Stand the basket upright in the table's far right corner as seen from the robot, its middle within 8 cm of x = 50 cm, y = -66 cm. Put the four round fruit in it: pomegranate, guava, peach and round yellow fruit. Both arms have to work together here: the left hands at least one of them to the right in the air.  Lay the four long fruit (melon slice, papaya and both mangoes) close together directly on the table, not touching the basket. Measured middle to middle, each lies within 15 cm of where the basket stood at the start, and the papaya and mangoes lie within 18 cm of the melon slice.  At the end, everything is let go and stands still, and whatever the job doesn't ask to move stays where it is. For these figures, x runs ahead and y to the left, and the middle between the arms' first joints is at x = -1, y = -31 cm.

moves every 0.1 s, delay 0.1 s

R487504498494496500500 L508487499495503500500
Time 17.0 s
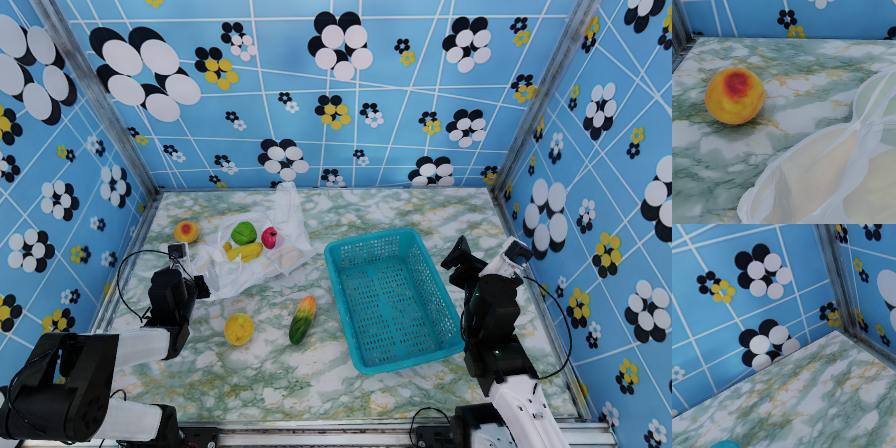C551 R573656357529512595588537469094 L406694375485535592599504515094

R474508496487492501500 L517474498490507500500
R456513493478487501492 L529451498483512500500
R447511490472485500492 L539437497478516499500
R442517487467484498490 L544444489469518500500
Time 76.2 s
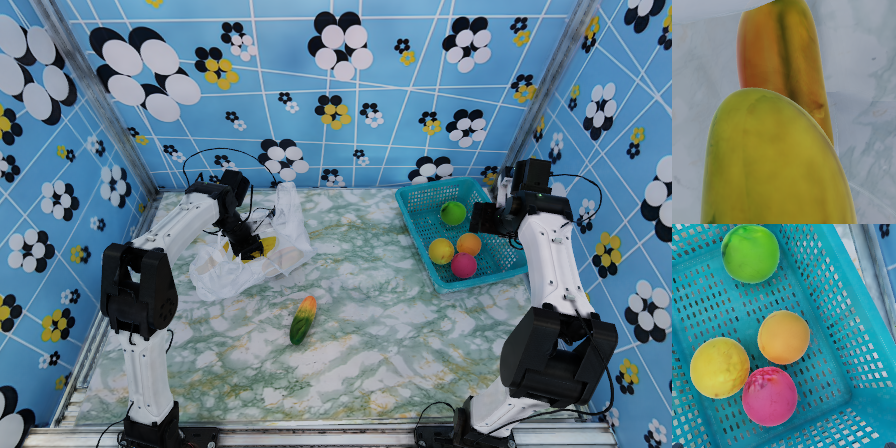C551 R589665381511583555598500480083 L448696385526596511542499409046

L583503472502494500490
L581505473502492500490
L576505477502489499490
L575505480503488498490
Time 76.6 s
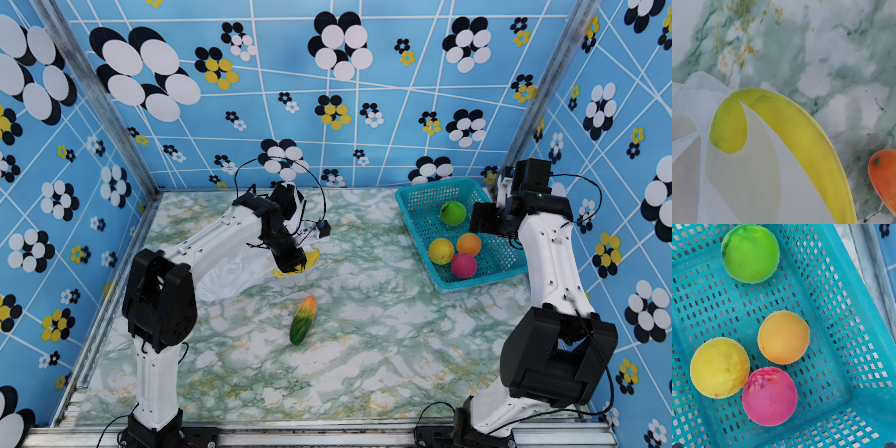C551 R590665381511583555598500480083 L476695375525596512541500409046

L579506484503488497490
L581512484502488497490
L581518482500488497490
L580519480500489497490
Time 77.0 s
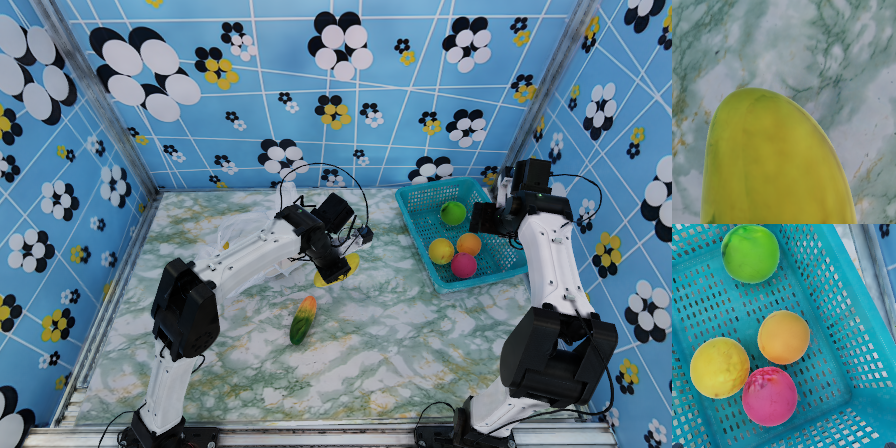C551 R590665381511583555598500480083 L502691367529594518547502412046

L576524480499489497490
L572529481499490497490
L548551490498491500490
L527569498498493503490
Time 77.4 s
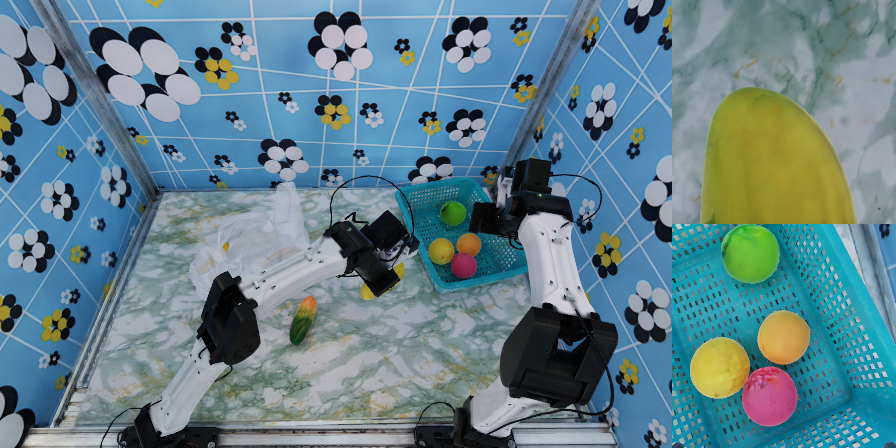C551 R589665381511583555598500480083 L528693361536591521552499415046

L509570503498495504490
L504563508500496503490
L503544507501497501490
L504530508
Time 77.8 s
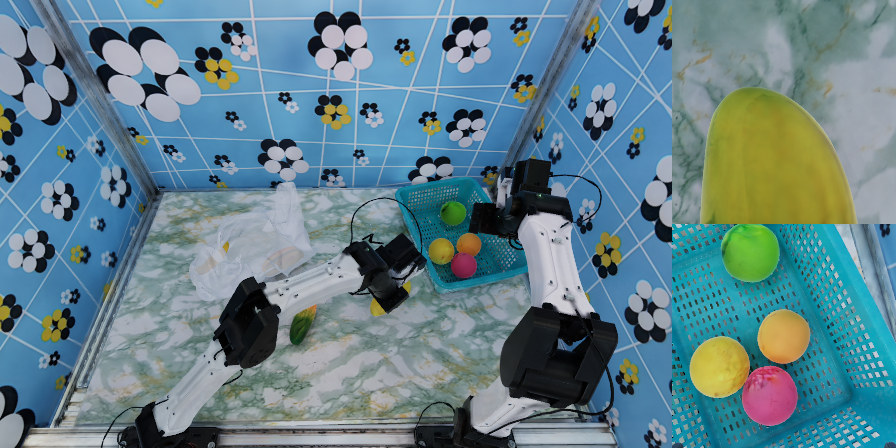C551 R589666381511583555598500480083 L532707358532593519555498416046

L504523507
L502521506
L500522504501499502514
L500522503500499502514
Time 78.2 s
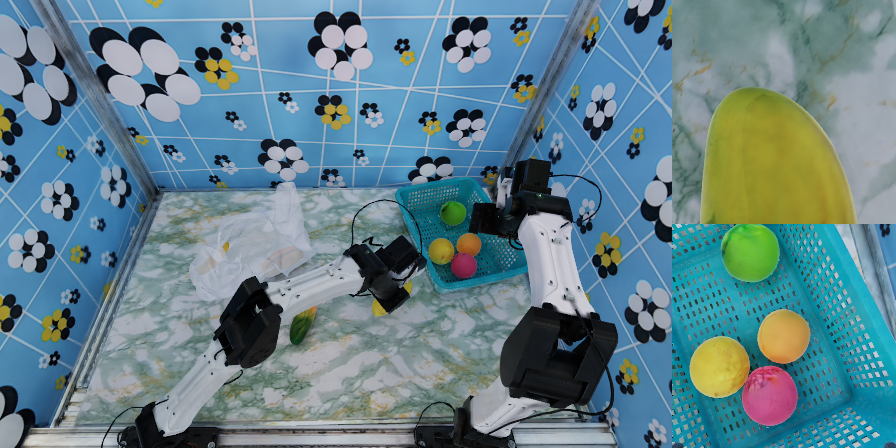C551 R589666381511583555598500480083 L533708359534592521556498417046

L499522502500499503513
L498519501
L494494498
L492469495
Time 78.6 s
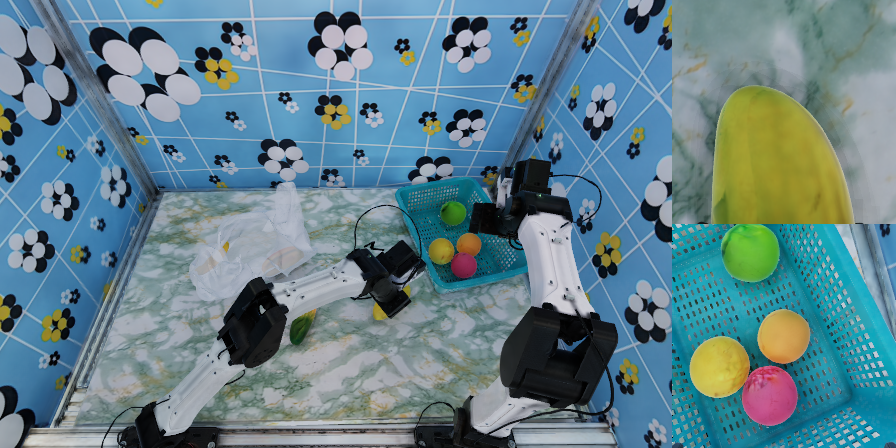C551 R589666381511583555598500480083 L533714360532592521556499417059

R484504494498500502500 L482441494
R469508488497501504500 L472417493502499499500
R446513478494502507500 L450415501505496497500
R431510471493503508500 L431426508507494496500
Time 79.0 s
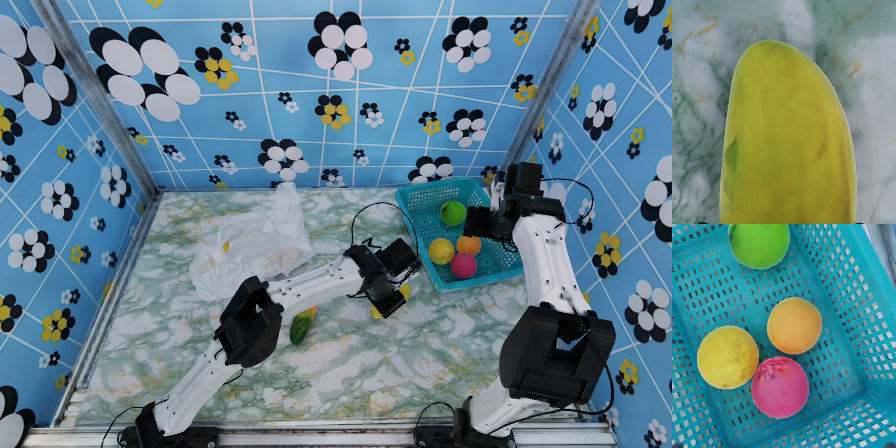C551 R584670379508585552598502481083 L527708359528594520557500418059

R426506466493506507500 L415453513508492498500
R428507464493509506500 L418471520509492498500
R431511462492511505500 L423480521510494498506
R433514461491512503500 L427479520511495498506
